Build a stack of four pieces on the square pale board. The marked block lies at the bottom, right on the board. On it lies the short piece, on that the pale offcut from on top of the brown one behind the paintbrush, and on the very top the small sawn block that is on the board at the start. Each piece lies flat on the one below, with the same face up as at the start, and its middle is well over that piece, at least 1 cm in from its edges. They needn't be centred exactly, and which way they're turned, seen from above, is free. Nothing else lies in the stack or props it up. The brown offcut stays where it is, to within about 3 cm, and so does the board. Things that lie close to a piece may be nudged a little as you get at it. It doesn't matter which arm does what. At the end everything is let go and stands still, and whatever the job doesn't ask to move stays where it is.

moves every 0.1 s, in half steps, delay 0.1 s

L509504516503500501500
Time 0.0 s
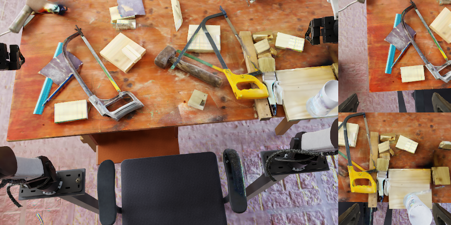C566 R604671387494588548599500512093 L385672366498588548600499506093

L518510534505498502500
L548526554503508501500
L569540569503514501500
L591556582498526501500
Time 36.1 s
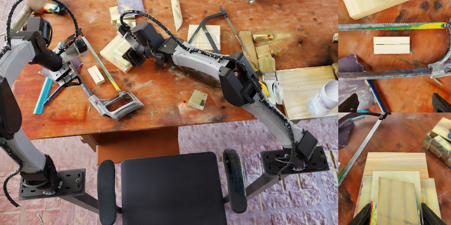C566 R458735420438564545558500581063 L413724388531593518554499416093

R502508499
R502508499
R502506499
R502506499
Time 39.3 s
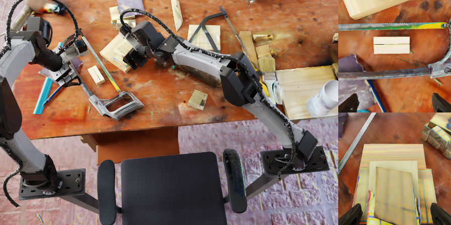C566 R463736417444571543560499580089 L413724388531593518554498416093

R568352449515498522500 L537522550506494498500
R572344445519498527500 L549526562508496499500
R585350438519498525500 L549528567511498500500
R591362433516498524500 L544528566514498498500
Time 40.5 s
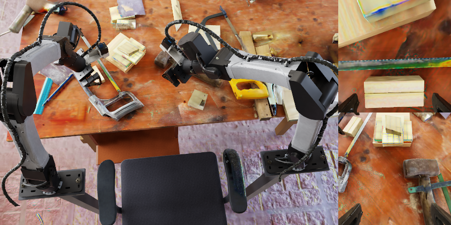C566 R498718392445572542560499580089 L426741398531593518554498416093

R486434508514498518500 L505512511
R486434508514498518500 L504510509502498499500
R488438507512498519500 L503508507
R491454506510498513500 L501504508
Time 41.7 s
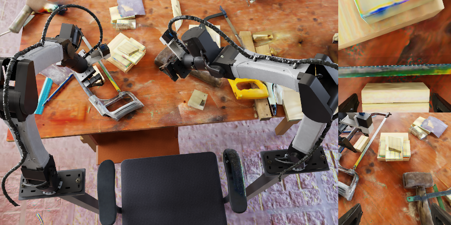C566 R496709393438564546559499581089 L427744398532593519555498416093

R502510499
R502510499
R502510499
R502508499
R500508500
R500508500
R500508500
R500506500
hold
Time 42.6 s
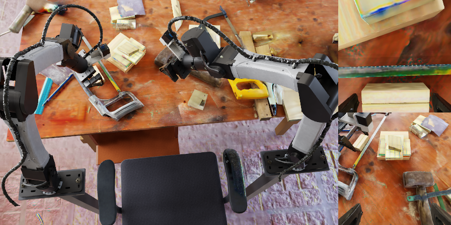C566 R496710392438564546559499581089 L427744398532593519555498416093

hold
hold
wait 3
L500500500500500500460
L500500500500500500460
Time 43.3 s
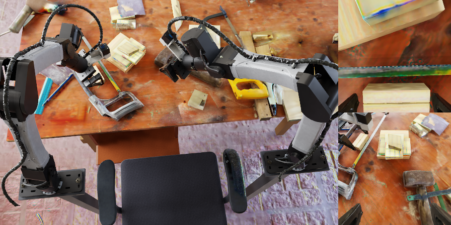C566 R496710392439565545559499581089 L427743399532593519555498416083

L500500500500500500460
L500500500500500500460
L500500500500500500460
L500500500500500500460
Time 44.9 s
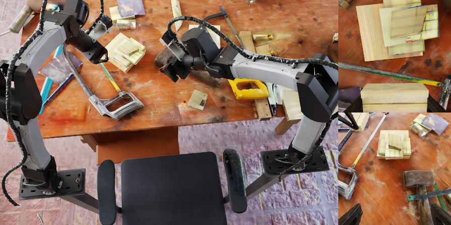C566 R496710392439565545559499581089 L440714408525592530575501434072

L548516528491476504490
L527524519491484504490
L508510510495490504490
L500498506501494502490
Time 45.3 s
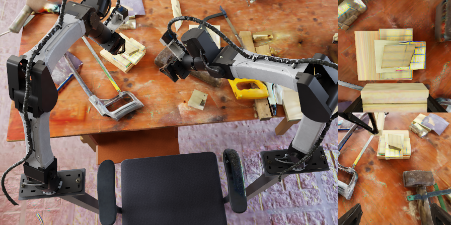C566 R496710392439565545559499581089 L449717413522593528579499439072

L494496502
L494498500
L494498500
L496498500
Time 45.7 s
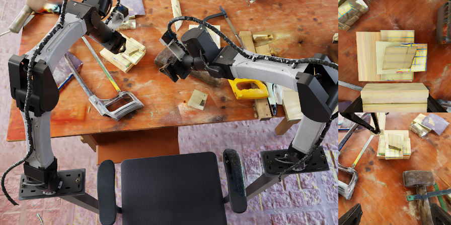C566 R496710392439565545559499581089 L449717413522593528580499440072

L496498500
hold
hold
hold
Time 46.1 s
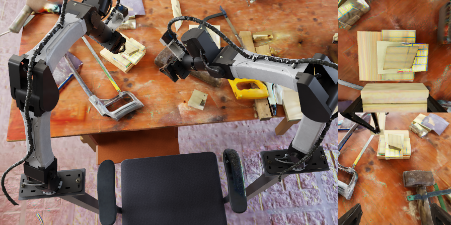C566 R496710392439565545559499581089 L448717413521594528580500441072

L509504507498498501490
L521508515496496502490
L540516540500498500490
L556530557502500499490
L547548548499502498490
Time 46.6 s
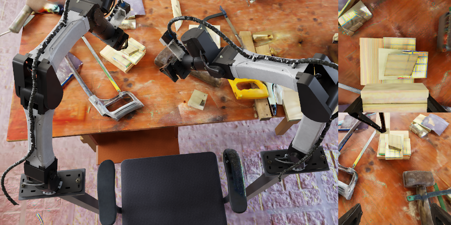C566 R496710392439565545559499581089 L453717419522592531581501441072

L532556532499500498490
L514550514498500501490
L506540510
L502540506498500501490
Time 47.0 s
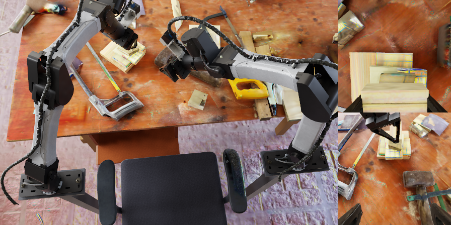C566 R496710392439565545559499581089 L458723421522593531580500441072

L499538503
L502528504
L501528502496500502490
L501524502
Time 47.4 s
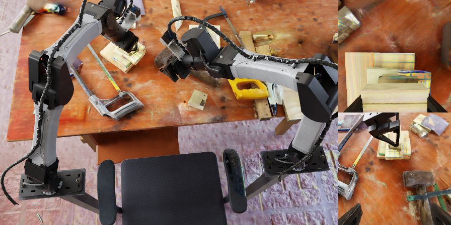C566 R496710392439565545559499581089 L458726421522593529580500441072

L501518502
L501518502
L501518502
L501518502
L501518502
L501516502
L502510504
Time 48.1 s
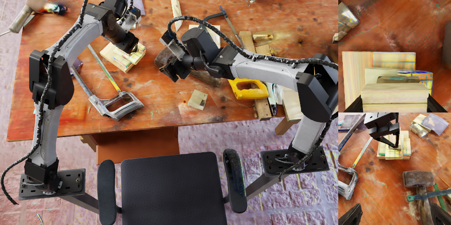C566 R496710392439565545559499581089 L457728421521593528581500441072

L502502504
L501504502
hold
hold
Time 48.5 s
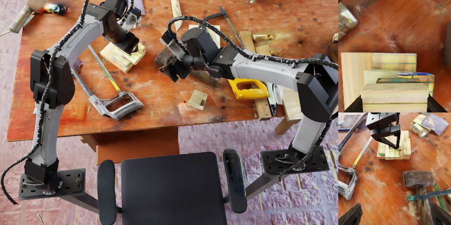C566 R496710392439565545559499581089 L458728421522593529581500441072

L499504498500500500522
L500502500500500500522
L499502498500500500519
hold
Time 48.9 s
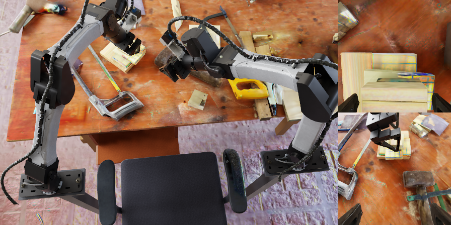C566 R496710392439565545559499581089 L458729421521593529581500441092

hold
hold
L496492491496500502500
L494484485493500503500
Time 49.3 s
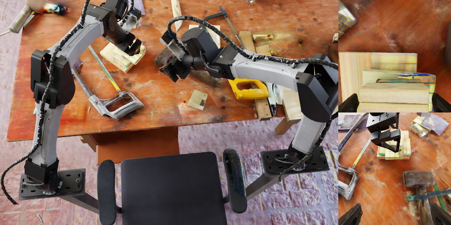C566 R496710392439565545559499581089 L458729421521594528581499441093

L492468480491500504500
L492450481493500503500
L496422491504500498500
L499402498513500495500
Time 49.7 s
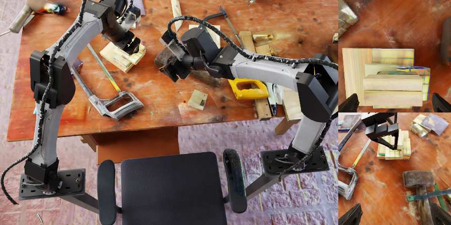C566 R496710392439565545559499581089 L457725420521594526581499441093

L480402456511500495500
L461392414511500495500
L449398385507500497500
L450406393511500495500
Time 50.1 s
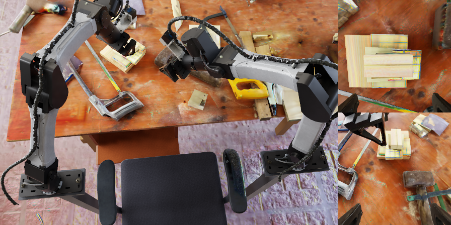C566 R496710392439565545559499581089 L453718410520595525581499441093

L464432426511500495500
L472462447506500498500
L484476476
L489480489
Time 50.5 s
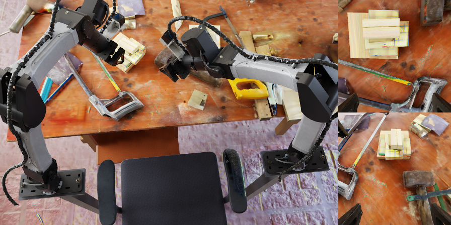C566 R496710392439565545559499581089 L448710397520594526581499441093

L493476499507500497500
L493472499507500497500
L494470500507500497500
L494468500507500497500
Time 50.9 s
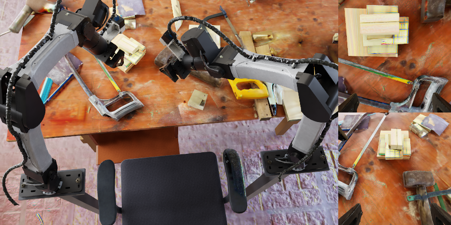C566 R496710392439565545559499581089 L447711396520595526581499441093

L494472500507500497500
L496480500
L497492499
hold
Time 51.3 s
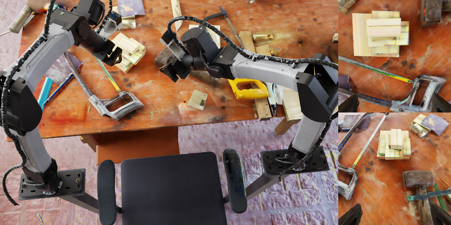C566 R496710392439565545559499581089 L446706396521593529581500441093

L502506499
L502506499
L502506499
L502506499
L502506499
L502504499
L503504501
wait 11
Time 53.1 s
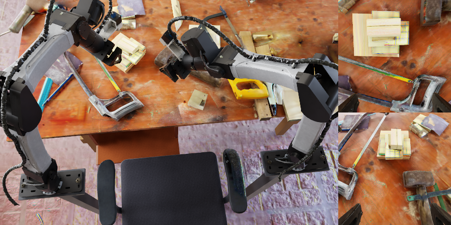C566 R496710392439565545559499581089 L446707396521593529581500441093

hold
hold
hold
hold
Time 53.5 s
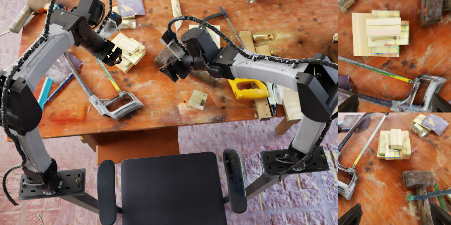C566 R496710392439565545559499581089 L446707396521593529581500441093

hold
hold
hold
hold
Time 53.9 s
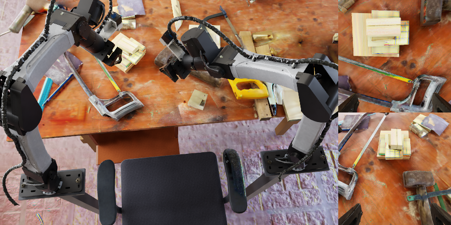C566 R496710392439565545559499581089 L446707396521593529581500441093

done
